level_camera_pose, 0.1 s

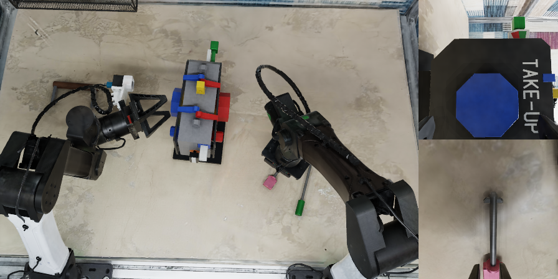R 181 958 237, -2 100 -4, 81 -1 -59, 18. L -102 874 352, 93 0 37, 0 -100 0, 90. Camera 1002, 1 95 30, 100 -1 0
R545740309498600496581499441018 L475718338593500537500400500090

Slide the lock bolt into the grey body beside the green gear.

R545744308497600496580500440019 L475718338593500537500400500091
